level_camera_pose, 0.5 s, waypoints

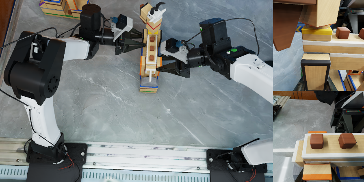R 84 646 311, -87 48 8, 6 -5 100, 32. L 26 667 411, 99 11 -4, -4 4 -100, 31. Camera 792, 1 95 32, 100 -1 0
R521661328413548508506495600032 L506667353599511496496504400031

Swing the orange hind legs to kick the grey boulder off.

R521663327413548505505499600000 L506670352599512496496499400000
